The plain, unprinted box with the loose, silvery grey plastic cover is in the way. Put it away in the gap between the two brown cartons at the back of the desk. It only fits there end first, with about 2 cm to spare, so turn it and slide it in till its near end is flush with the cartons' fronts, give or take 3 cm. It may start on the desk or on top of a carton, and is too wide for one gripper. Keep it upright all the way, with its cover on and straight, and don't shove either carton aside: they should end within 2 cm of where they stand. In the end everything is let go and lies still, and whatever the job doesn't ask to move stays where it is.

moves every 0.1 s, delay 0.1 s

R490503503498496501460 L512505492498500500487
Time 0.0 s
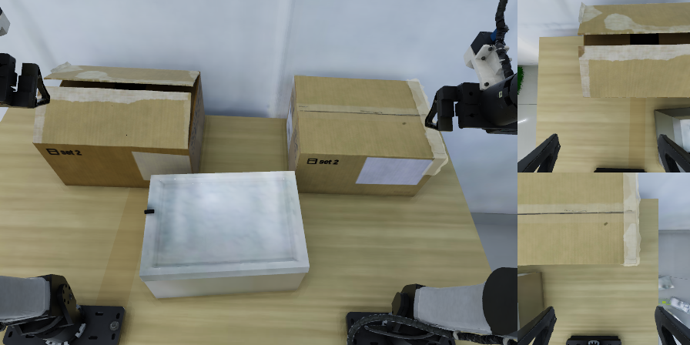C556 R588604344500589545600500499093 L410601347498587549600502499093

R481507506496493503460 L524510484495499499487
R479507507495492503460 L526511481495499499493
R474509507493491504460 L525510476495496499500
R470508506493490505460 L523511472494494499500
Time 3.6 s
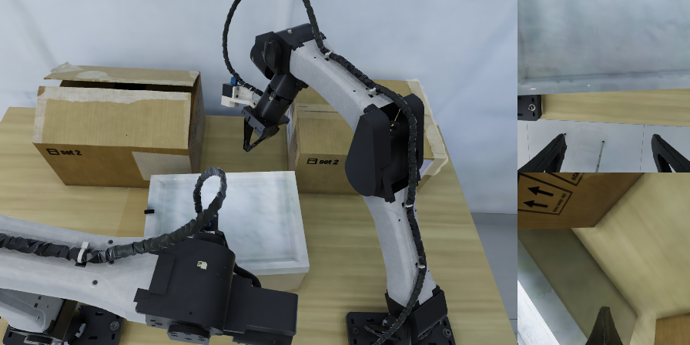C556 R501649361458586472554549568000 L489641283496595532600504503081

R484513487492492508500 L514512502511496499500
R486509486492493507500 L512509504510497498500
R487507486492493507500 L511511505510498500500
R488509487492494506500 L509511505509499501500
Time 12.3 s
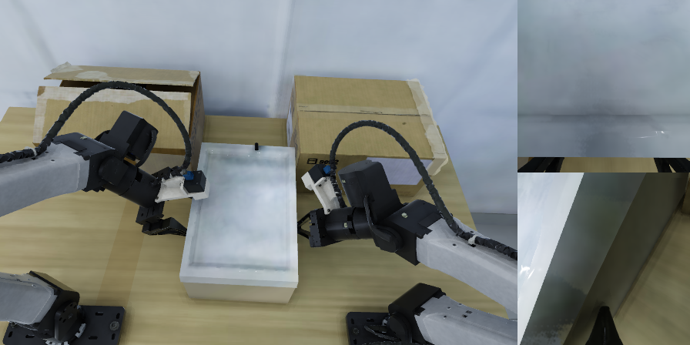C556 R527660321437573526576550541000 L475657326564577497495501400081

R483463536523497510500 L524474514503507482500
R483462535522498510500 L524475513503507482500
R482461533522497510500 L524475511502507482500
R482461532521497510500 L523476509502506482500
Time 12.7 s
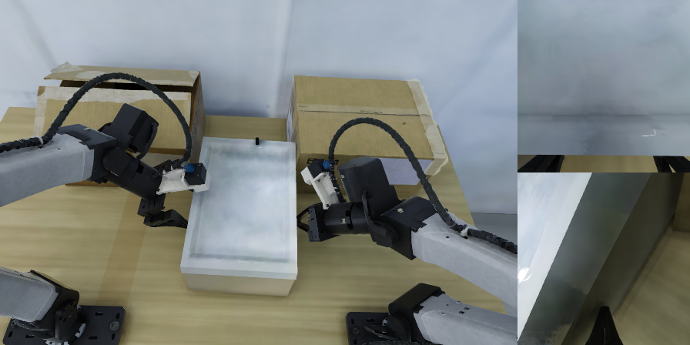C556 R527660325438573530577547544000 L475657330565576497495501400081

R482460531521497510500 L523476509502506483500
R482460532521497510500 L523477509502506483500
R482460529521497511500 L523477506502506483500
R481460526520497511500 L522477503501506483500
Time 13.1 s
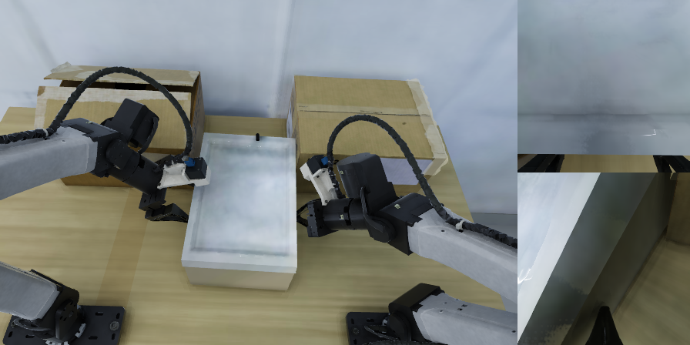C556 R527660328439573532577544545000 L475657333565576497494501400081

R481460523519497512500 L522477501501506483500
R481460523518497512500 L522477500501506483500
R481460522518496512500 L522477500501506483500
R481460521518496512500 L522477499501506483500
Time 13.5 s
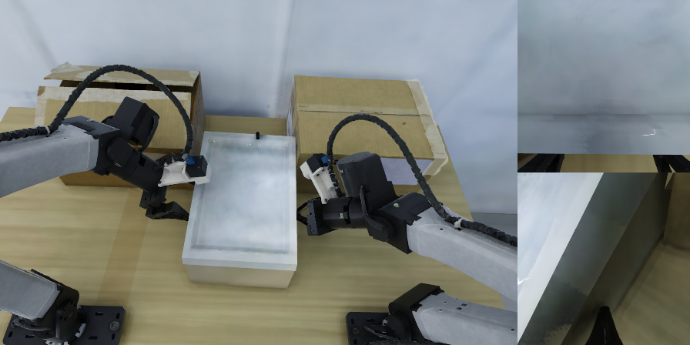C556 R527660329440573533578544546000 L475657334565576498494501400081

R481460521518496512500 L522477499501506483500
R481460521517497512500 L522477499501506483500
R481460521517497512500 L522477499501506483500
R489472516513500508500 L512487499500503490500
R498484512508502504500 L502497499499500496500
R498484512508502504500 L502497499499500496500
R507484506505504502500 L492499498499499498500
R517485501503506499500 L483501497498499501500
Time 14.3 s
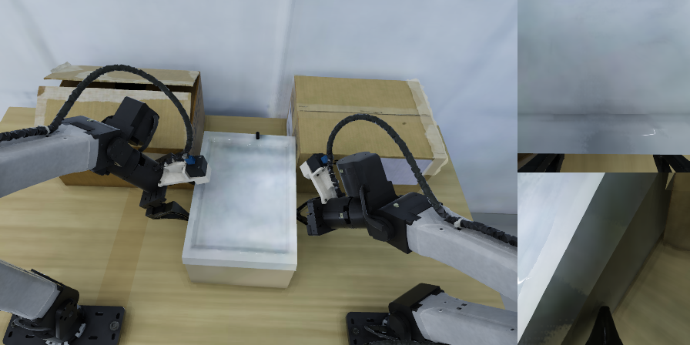C556 R527660329440573533577543546000 L475657334565576497494501400081

R521476491500508497500 L478499496
R522468484498509495500 L479496495
R521464479497509494500 L482493494
R519469472494511493516 L484491493
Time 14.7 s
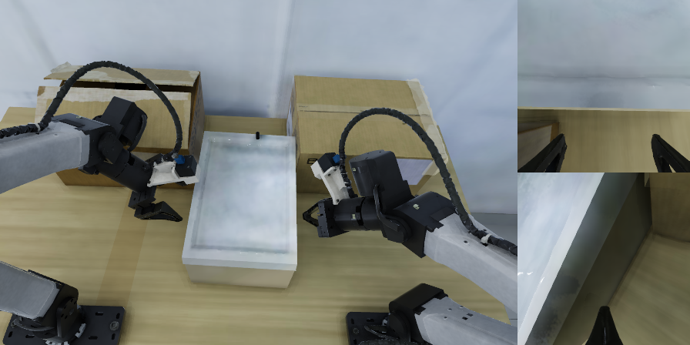C556 R532654325443575533580543542000 L469657334563578497496499400081

R517476465491511492516 L485491492501501497500
R516479463489512491512 L486491491501501497500
R512479465489513491517 L487490490500501496500
R507479466489514491516 L487491489500501496500
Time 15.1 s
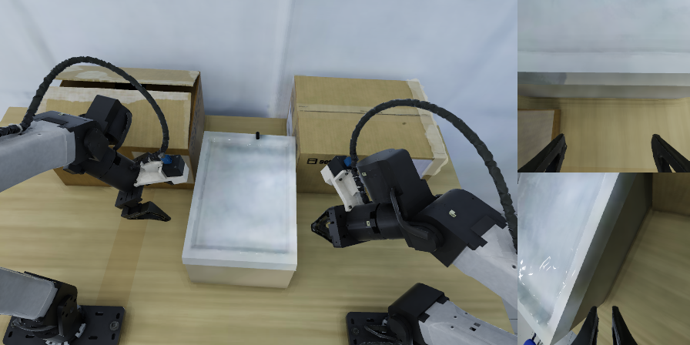C556 R534644313449582528584540536019 L464655332562578498496501400081

R507487479493513494508 L492493490499501496500
R504489484495515495516 L495493490499501495500
R500490485495515495516 L496493490499501495500
R490487480496513495525 L496493492499500495500
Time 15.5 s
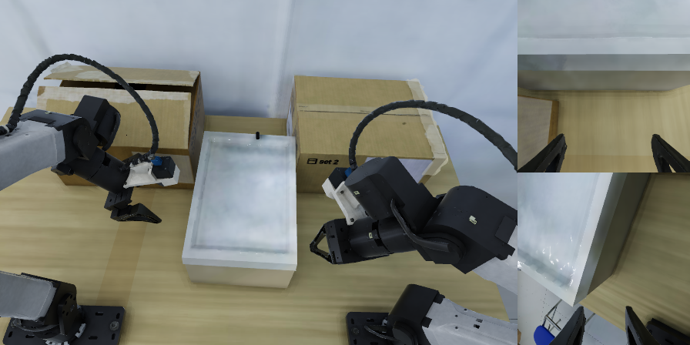C556 R534640302457588519588537528043 L460654331562579498496501400081

R486488482497514495517 L498493493499500495500
R484495484499517494524 L501494494499500495500
R482498486501519494516 L503495495499500494500
R476504493506521494508 L503495497500500494500
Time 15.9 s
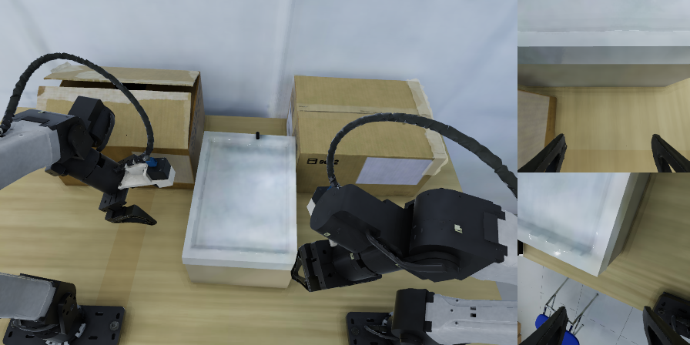C556 R529639291467594512592529525075 L458654330561579497495500400081

R471508499511523495500 L503495497500500494500
R475507506512521498500 L504495497500499494500
R470507512516520503500 L503496497500499495500
R465507517519520505500 L503498497499500497500
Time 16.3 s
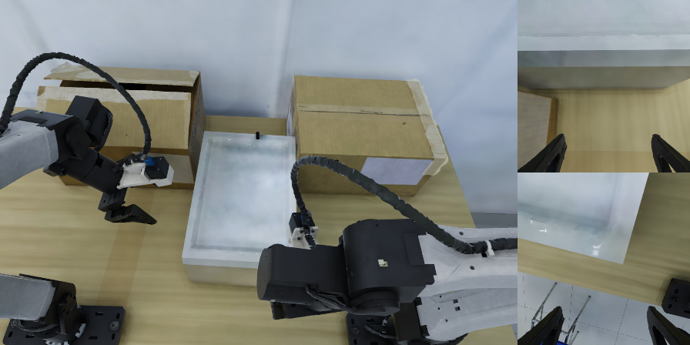C556 R522646285484597518598513516079 L459653329563577498495501400081

R463508516519517506500
R460510518521516506500
R459510519523515508500
R462507519522513508500 L499502500
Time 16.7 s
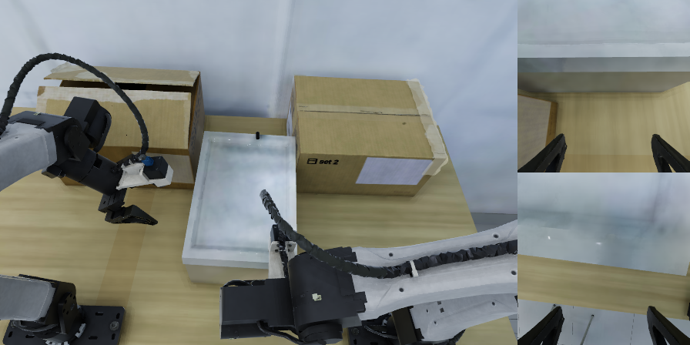C556 R513653285491594532600507506079 L459652329565576498495501400081

R463509520523512509500 L499502500
R463509523524512510500 L499502500
R471503529521509510500 L499502500
R480496534516507510500
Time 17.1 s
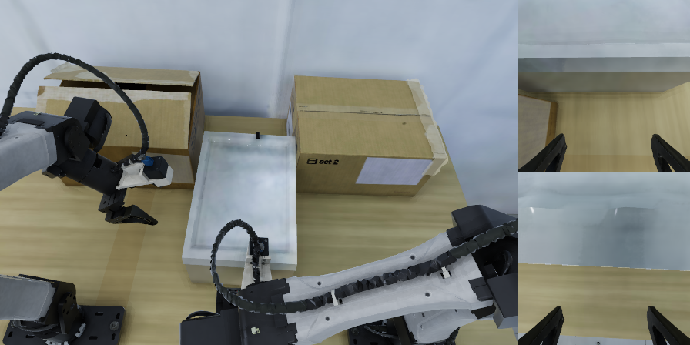C556 R504662287496588547600505500079 L459652329565576497495501400081

R489487538513505510500
R494486541512504508500
R499486543512502506500
R502486543512500505500
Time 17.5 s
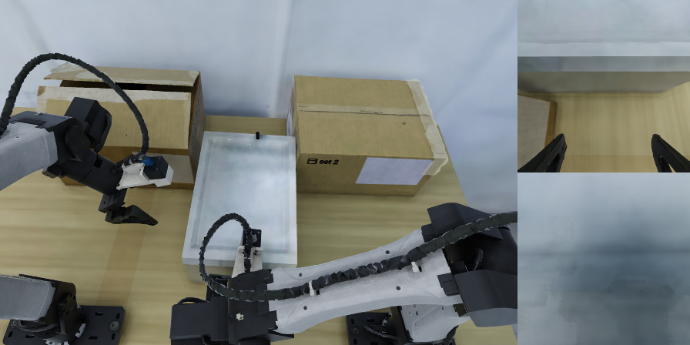C556 R500663295494585552599510495079 L459652329565576497495500400081

R503485549512499505500
R502484554513499505500
R501484545513499505500
R500484545513499505500
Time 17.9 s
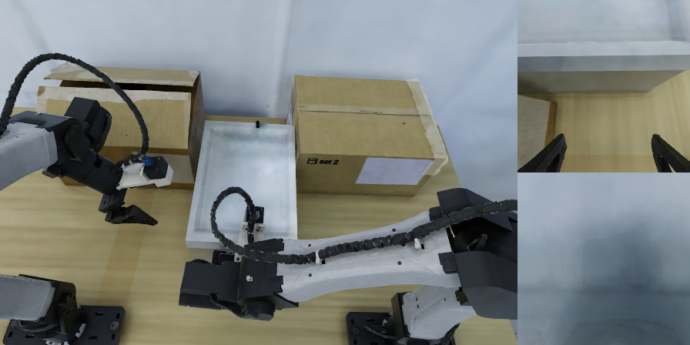C556 R501663306494584554599510496079 L459652329565576497495500400081

R500484548512499505500
R500484544511500504500
R499483548511501505500
R498484548511500504500
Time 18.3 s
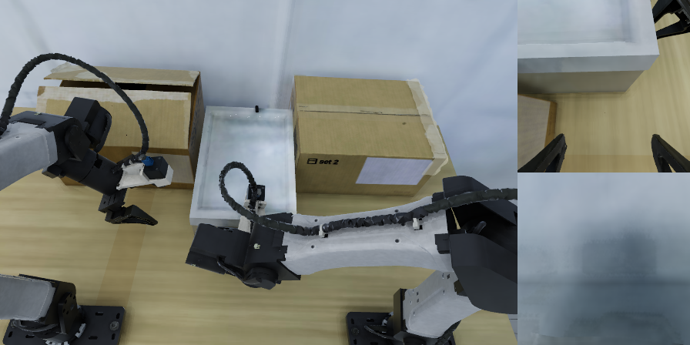C556 R502663317493582557599510497079 L459652329565576497495500400081

R498485542510500504500
R498487547510501504500
R497488549510501504500
R496489544509501504500
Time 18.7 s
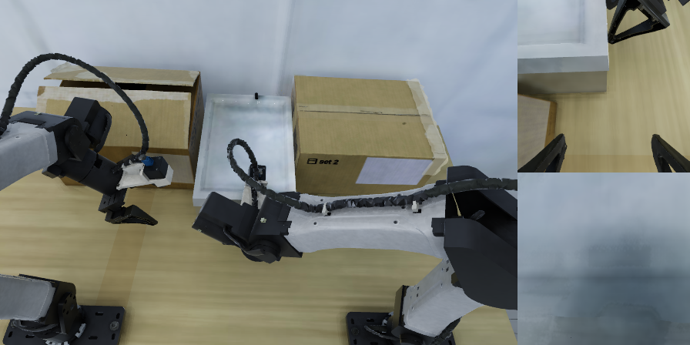C556 R503662328492581558599511498079 L459652329565576497495500400081

R495486545509501505500
R493484542509501505500
R492483542510501505500
R493483537510502505500
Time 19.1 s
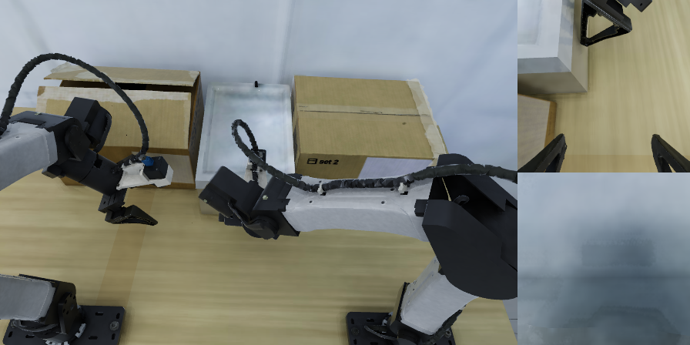C556 R503663338493581559599510499079 L459652329565576497495500400081

R494483532509502505500
R494483530509502505500
R495483529509502505500
R496484527509503505500
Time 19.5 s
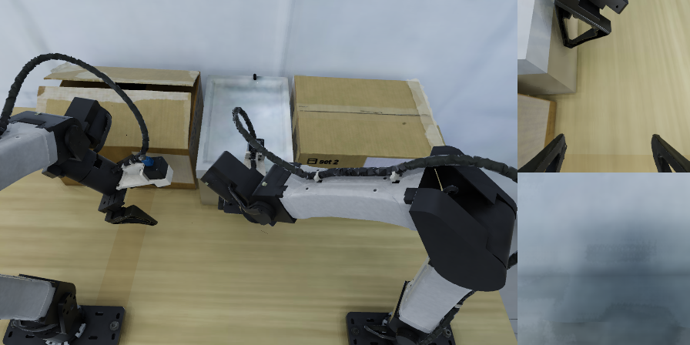C556 R502663344492580559599510500079 L459652329565576497495500400081

R496484525509503505500
R496484525509503505500
R496484525509503505500
R497484525509503505500
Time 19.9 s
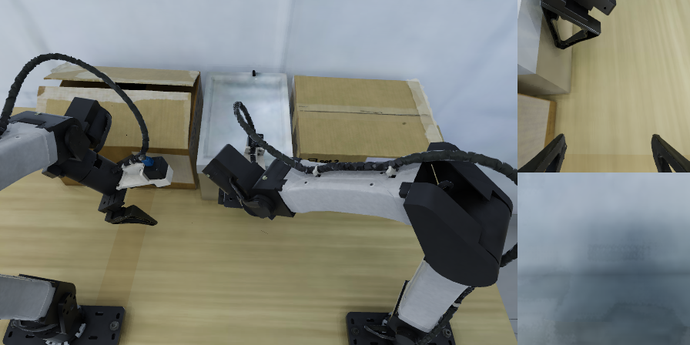C556 R502663347491580559599511501079 L459652329565576497495500400081

R497484522509504505500
R497483519509504505500
R496483517509504505500
R497483517509504504500
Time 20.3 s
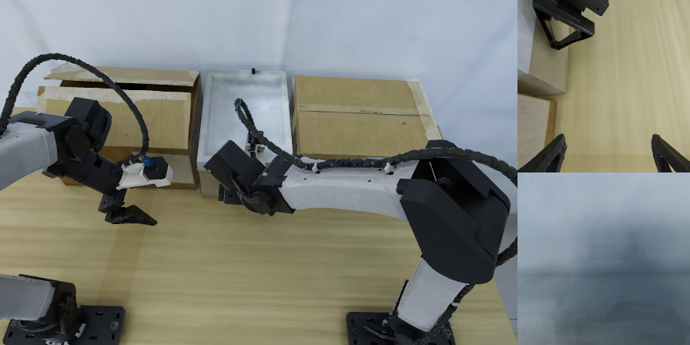C556 R502663348491580560599511501079 L459652329565576497495500400081

R497483517509504504500
R497483517509504505500
R498485516508504504500
R499487513507504503500
R500490508505503502500
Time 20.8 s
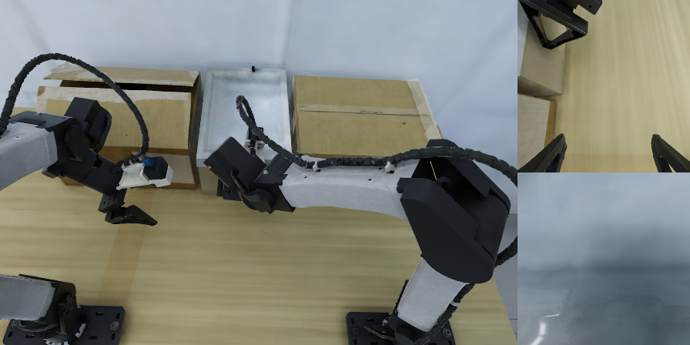C556 R501661351489577563599514500079 L459652329565576497495500400081

R500494504503502501500
R501497501
hold
hold
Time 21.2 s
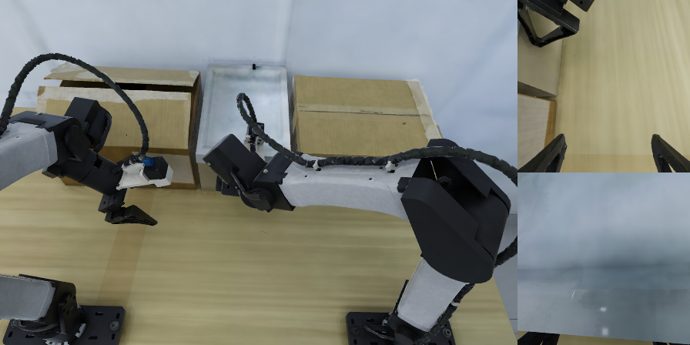C556 R500659353490575566599515499079 L459652329565576497495500400081

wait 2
R502496484
R503493470
R506492464
R512488453
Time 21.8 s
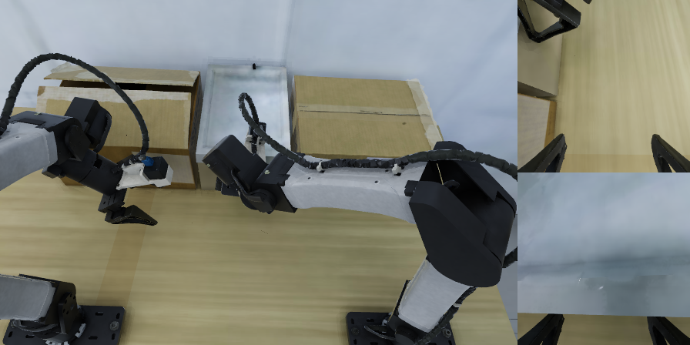C556 R500656350489573568599517498079 L459652329565576497495500400081

R521487451496499497500
R532479457496500495500
R538472464496500495500
R531486476495500494500
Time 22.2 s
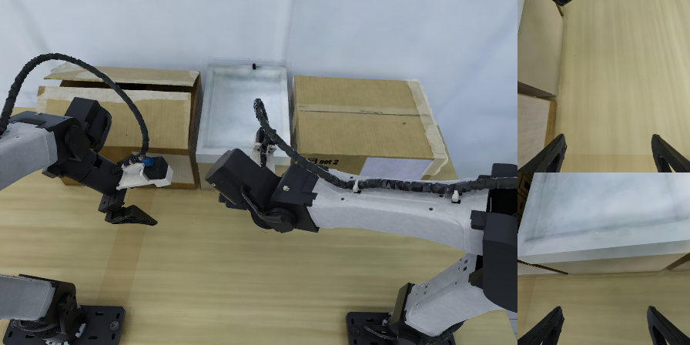C556 R504645339486571569598521499079 L459652329565576497495500400081

R522502482495500493500
R512515487494499492500
R507516489494498493500
R505515490495498494500
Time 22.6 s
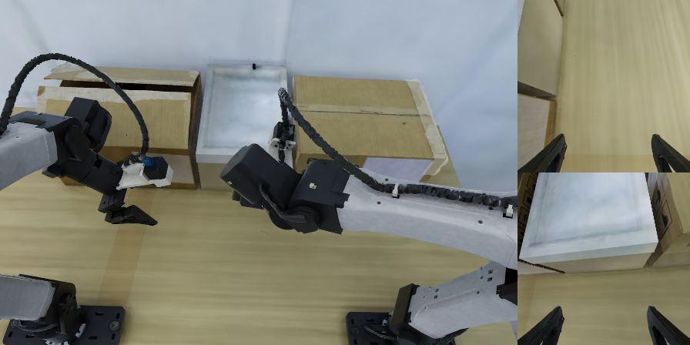C556 R510640337488571569598520497079 L459652329565576497495500400081

R503514490496498495500
R502513492496498496500
R502511494497498497500
R502509496497499498500
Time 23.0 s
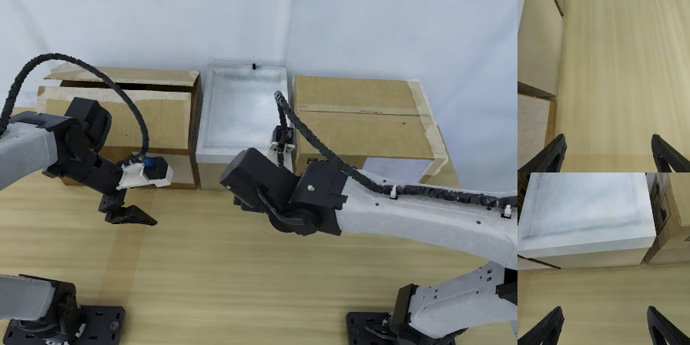C556 R510641335489573568598517498079 L459652329565576497495500400081

R501506497
R499503498
R499501499
hold
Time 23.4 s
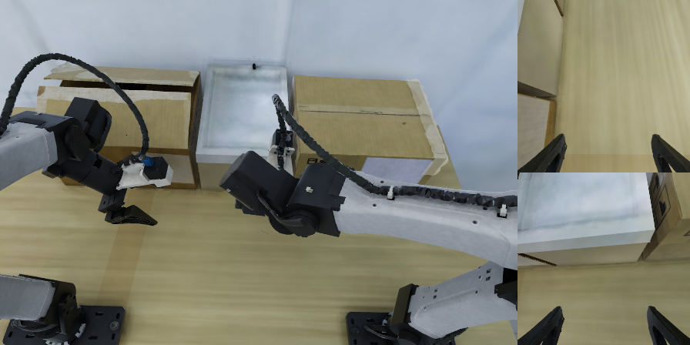C556 R511643335490574566599515498079 L459652329565576497495500400081

hold
hold
hold
hold
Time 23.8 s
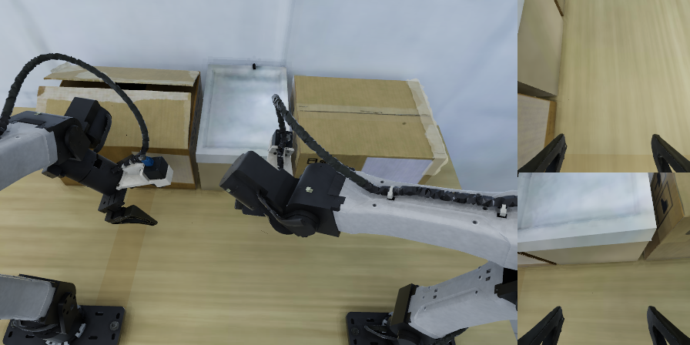C556 R511644334490575566599515498079 L459652329565576497495500400081

hold
hold
hold
hold
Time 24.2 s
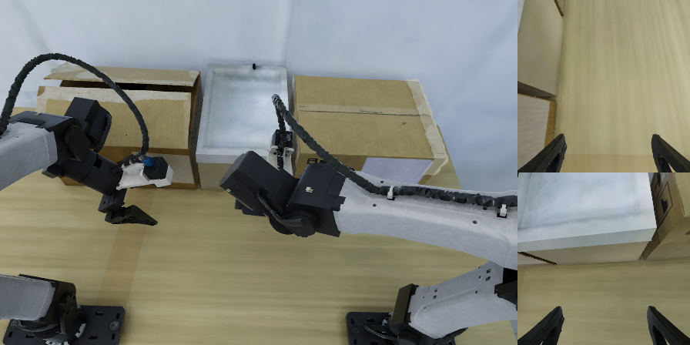C556 R511644334490575566599515498079 L459652329565576497495500400081

hold
hold
hold
hold
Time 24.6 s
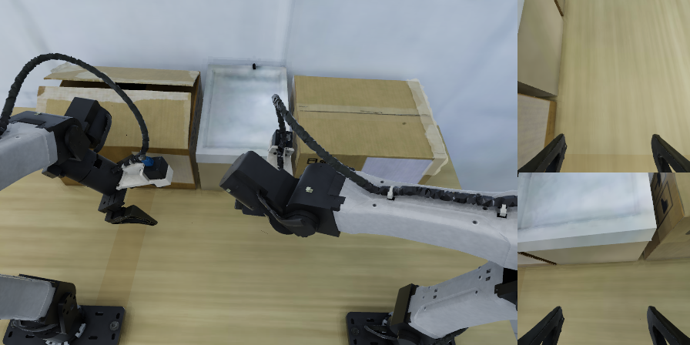C556 R511644334490575566599515498079 L459652329565576497495500400081

done
